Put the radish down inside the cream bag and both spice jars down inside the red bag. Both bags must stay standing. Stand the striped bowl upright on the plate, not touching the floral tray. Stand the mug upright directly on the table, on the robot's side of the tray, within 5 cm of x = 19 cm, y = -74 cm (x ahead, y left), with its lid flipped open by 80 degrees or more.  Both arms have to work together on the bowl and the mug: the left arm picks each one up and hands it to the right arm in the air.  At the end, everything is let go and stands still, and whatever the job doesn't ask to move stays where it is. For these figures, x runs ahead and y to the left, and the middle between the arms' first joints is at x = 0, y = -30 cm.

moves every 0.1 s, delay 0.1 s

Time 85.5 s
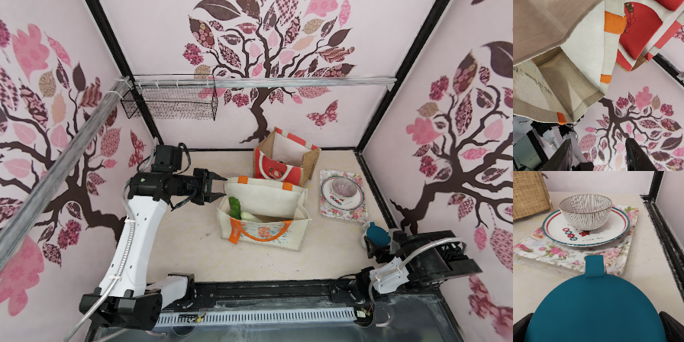C550 R622701332486528595599502514096 L476636346573557537511437577040

R499491501505500500495
R499491501505500500490
R499492502504500500490
R499492502504500500490
R500493502504500500490
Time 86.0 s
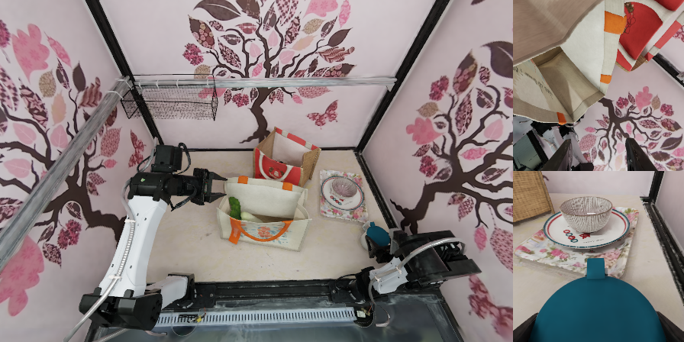C550 R622700332486527595599501515087 L476636345573557537511437577040

R500494501504500500495
R499496501503500500495
R500497501502500500495
R500499500501500500505
hold
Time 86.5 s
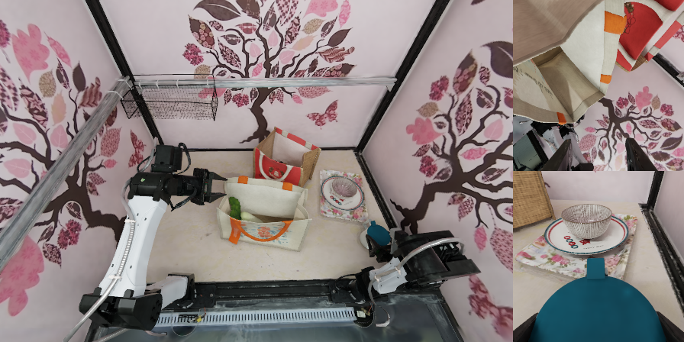C550 R622698332486524596599501515086 L476636345573557537511437577040

hold
hold
R499504498492501504500
R498506497486502508500
R498505495475503507500
